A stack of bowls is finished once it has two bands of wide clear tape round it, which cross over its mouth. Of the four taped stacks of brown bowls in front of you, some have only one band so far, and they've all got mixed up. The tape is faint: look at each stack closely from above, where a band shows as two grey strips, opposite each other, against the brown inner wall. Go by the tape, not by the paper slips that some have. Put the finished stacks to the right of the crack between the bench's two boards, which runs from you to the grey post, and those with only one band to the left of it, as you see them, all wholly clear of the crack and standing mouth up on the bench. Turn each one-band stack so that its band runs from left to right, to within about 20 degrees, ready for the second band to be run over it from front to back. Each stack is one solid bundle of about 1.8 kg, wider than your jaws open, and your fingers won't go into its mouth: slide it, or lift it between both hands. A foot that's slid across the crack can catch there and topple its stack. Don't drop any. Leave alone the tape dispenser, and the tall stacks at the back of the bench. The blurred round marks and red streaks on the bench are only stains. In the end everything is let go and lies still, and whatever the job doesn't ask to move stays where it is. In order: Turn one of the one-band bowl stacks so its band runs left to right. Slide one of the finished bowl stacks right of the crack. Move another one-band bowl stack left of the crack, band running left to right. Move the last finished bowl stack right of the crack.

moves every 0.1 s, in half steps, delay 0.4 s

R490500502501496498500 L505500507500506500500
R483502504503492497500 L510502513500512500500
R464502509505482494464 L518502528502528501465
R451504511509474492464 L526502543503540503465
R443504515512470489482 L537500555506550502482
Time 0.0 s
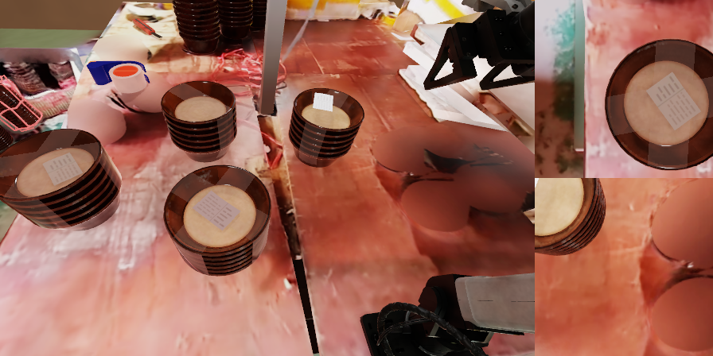C551 R576542334493590544599501513094 L402541308496590544599498512094

R445502516516470487500 L542492562512556502500
R443496517520470486500 L545486564516558500500
R443494517523470488500 L545484564518558500500
R443490517525470490500 L548486564518560500500
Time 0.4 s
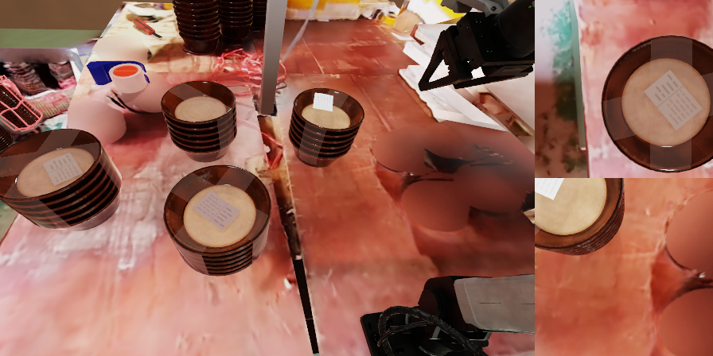C551 R569544335490590543597500523059 L403544311499591541600500502060

R445490519525472490500 L549488566518560500500
R441490520526472491500 L551488567518560500500
R441492520526474491500 L551490567520560498500
R439494522526474491500 L552492565523560498500
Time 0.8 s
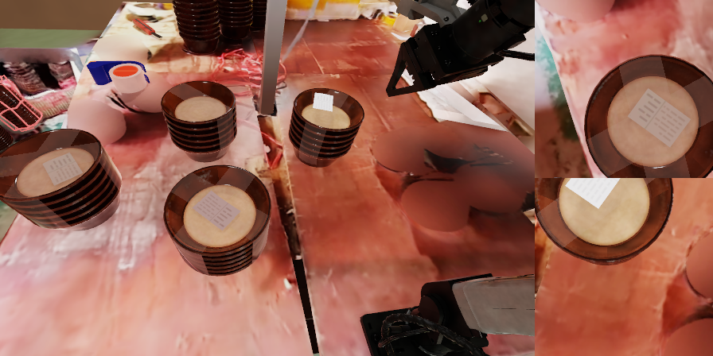C551 R557547337486588545591493542059 L408546320510591541597501475060

R441492523528476492500 L551492564523558498500
R440494525529476493500 L553492564524558497500
R438498526528478495500 L554492567524560497500
R436498529528478495500 L554496567525560495500
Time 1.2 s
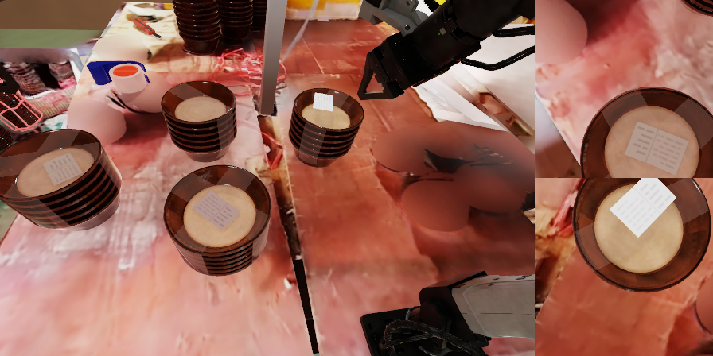C551 R547549339482585549583487554059 L413547328518589541588503453060

R433498530527480496500 L555498565525560495500
R430502533527482496500 L556500564527558496500
R429512534525482495500 L558500565528558495500
R428516536525484495500 L558500565529558493500
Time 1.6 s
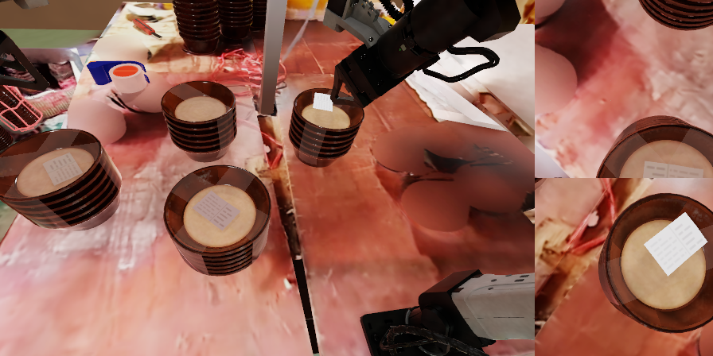C551 R537551341478582554575479563059 L418550336528587540574508433060

R428516536525484495500 L556502564529558493500
R426514537525486498500 L556504564529556493500
R426514537527486499500 L559506563531556492500
R425516536527488499500 L560506562531556492500
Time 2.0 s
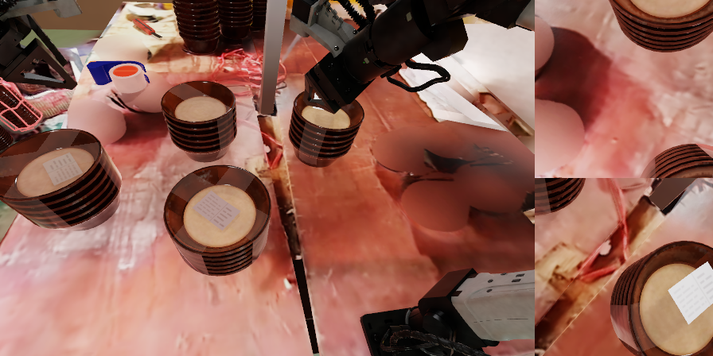C551 R525553343473577558566471569059 L424553345538584539554514417060

R423516535527488499500 L559508561532556490500
R422514536527488502500 L559510561532556490500
R426514534527490502500 L558512555530554489500
R447506528521494503500 L549504539525542490500
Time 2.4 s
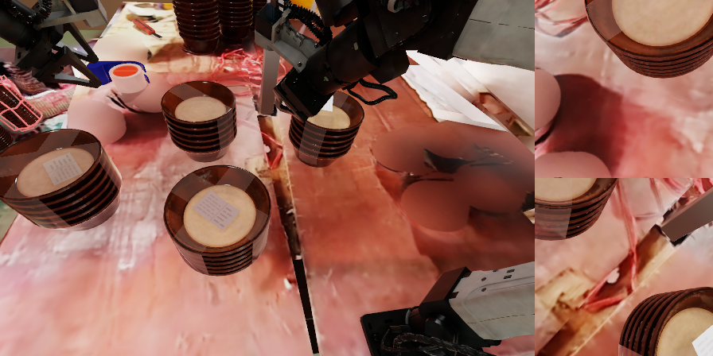C551 R514558346469572562559464572059 L429558355547580537533523408060

R454504526521496503500 L546502529520536488500
R458500525519498503500 L542498525520534488500
R459506523517498501500 L540498527519532487500
R462510520514498502500 L539506522515528489500
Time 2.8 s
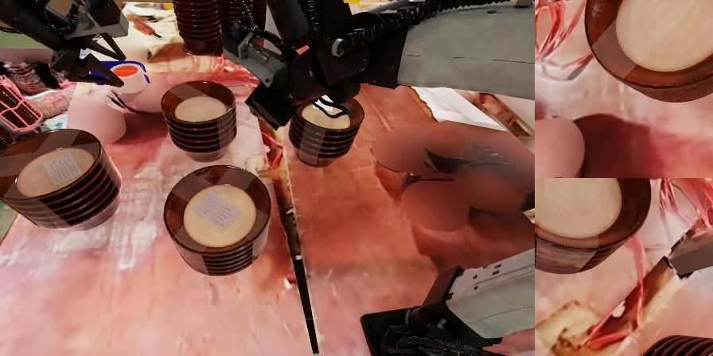C551 R502563349465567565553457573059 L434562365555576535511535407060

R474504518512498502500 L535504511509522489500
R479500516512500502500 L533500507506520490500
R480500514510500501500 L532496506508518488500
R477506512510500501500 L529500506505518488500
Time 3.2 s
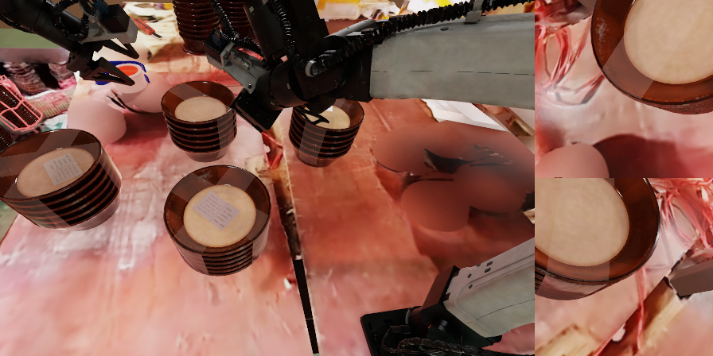C551 R495565351462563568551453572059 L438564371560572534498544410060

R477508512510498501500 L530506502502518488500
R478504513510498501500 L530508505502518488500
R482504511510500501500 L529506496499516489500
R487502510507500501500 L528502489498514487500
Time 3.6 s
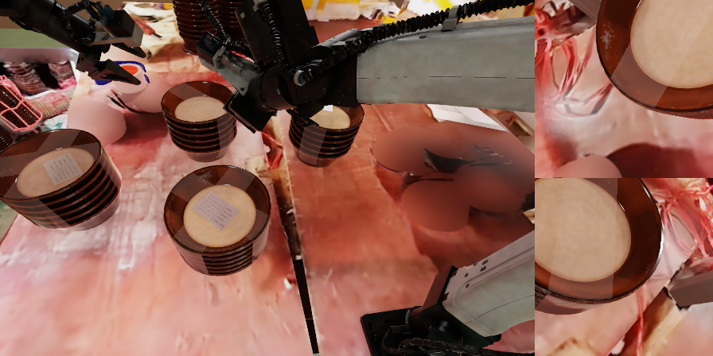C551 R493566352462561570551451571059 L439565373562570534493549413060

R491502508506500500500 L526500485495512488500
R495500509 L523498485495510488500
R495502509 L523500485493508489500
R495502509 L522500487493508489500
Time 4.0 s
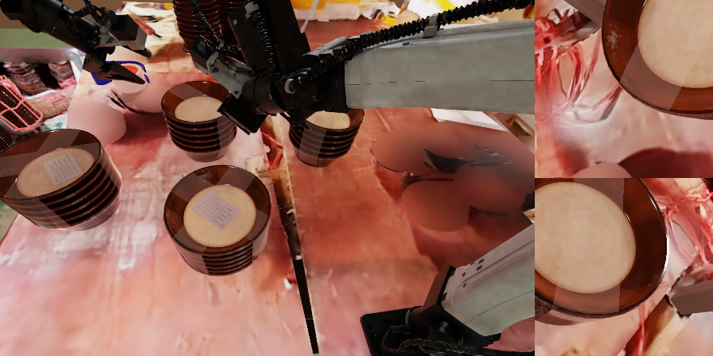C551 R491567352461559570550450570059 L440566376564569535489552415060

R495500509 L519500487492506491500
R496500507 L513502490495504493500
R499498504 L506502492495502496500
R499496502 L503500497
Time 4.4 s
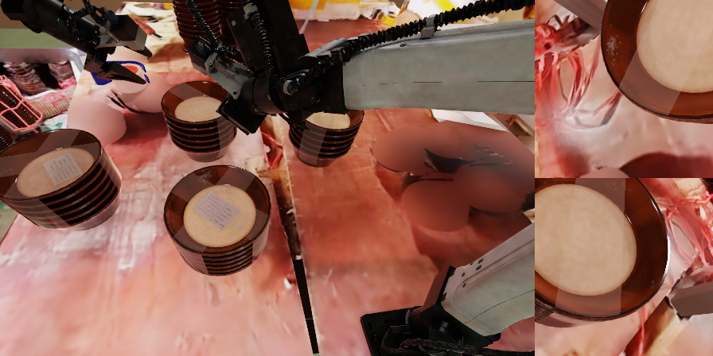C551 R490567353461559571550449570059 L441566375565568533488553416060

hold
hold
hold
hold
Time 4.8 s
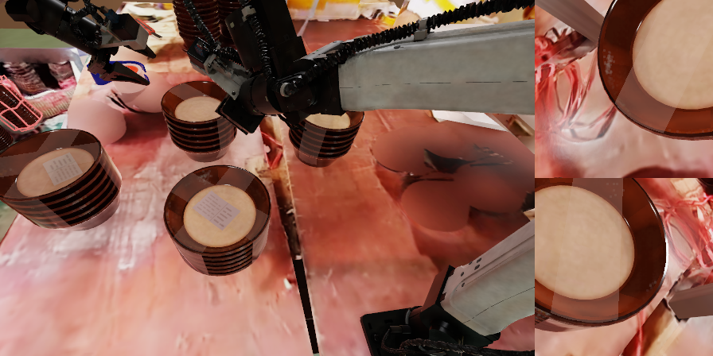C551 R490567354461558572550448569059 L443566374569566530488551415060

hold
hold
hold
hold
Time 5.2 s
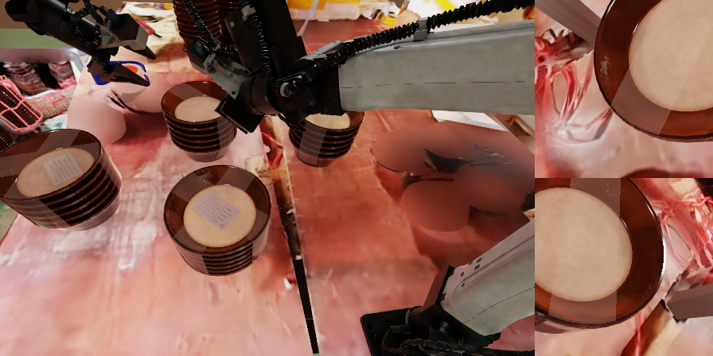C551 R490567354461557572550448569059 L443566374569566529488550414060

R501518498 L498518499499502502500
R500534497 L497534497496502502500
R497560497 L498562496493506502500
R494574500 L500586494490508502500
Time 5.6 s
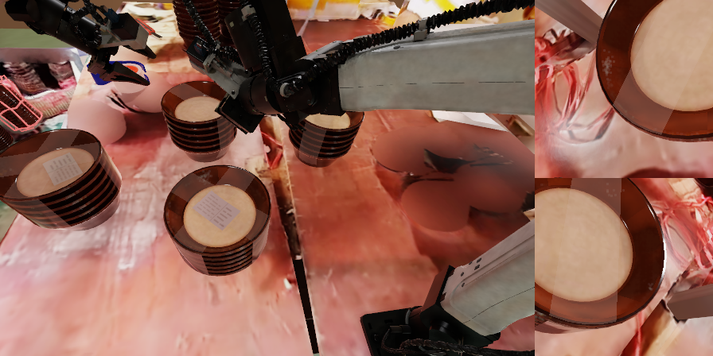C551 R490567354461557572550448569059 L443566374569566530488551415060

R493558502 L498570499495508503500
R488556508 L503576503495510503500
R483550514503502508500 L509580502495512503500
R480542517503502508500 L514572499497512503500
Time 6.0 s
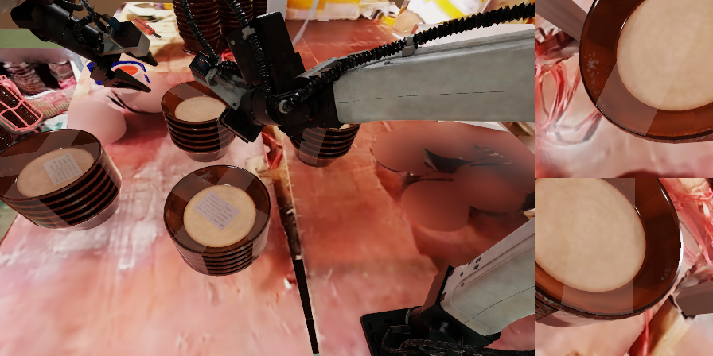C551 R490575352462559571549448570059 L443572372569568525486546412060

R480536517502502507500 L518556497497512503500
R479510519503500508500 L520530498502510501500
R477494517503500508500 L518516500503508503500
R475478520507502511500 L524504497503506500500
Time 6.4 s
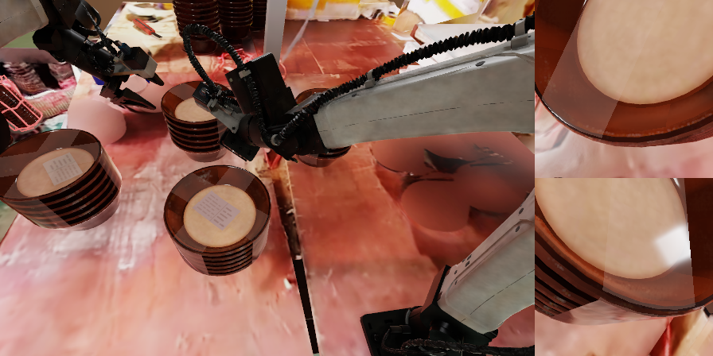C551 R489585353462560570548448570059 L444582372570569519482542411060

R470464527510502513500 L531496492503506497500
R464442533513500519500 L537492490501506493500
R460426537516500524500 L543488487499508489500
R465426535517496523500 L549482486500506484500
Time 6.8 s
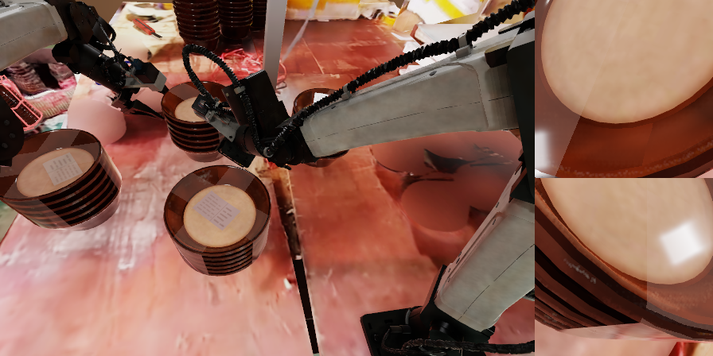C551 R488590354462560570548448570059 L447587371570570515478541411060

R466432531516492521500 L556480487501504483500
R461434533516482519500 L553478493501498483500
R457434535516472519500 L549464497504492483500
R455434538514460517500 L546450502507484482500
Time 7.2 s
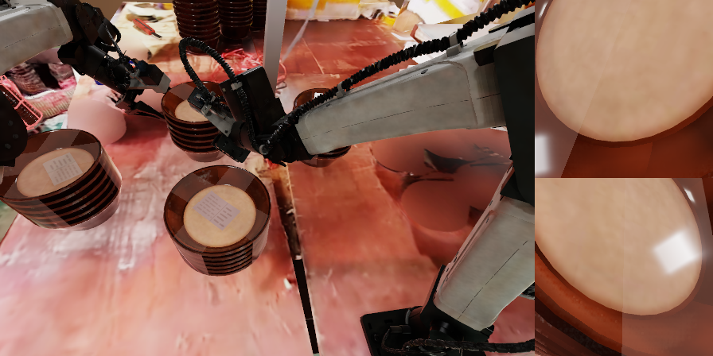C551 R485588356460556573550447568059 L449587371570570514476541412060

R451436539514450514500 L543444505510476482500
R447438541512442513500 L538442508511470481500
R441440539514436512500 L533440510514466480500
R437444533511432512500 L532440509514464480500
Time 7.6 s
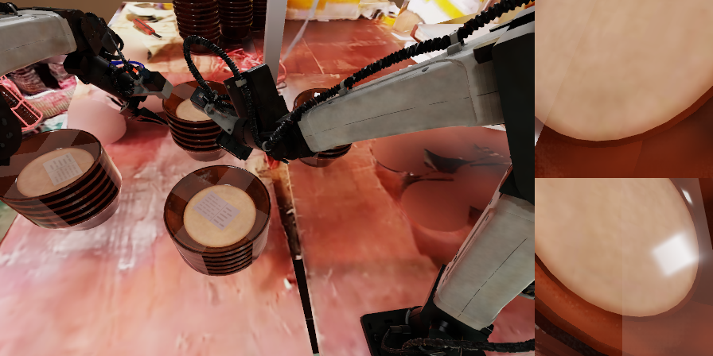C551 R486588359458556571546446570059 L449591371571568516483539410060

R439448532509430511500 L528440508516464482500
R435452524509428511500 L525438508517462483500
R433456517508428509500 L523438509519462484500
R431460510505428510500 L522438508520462486500
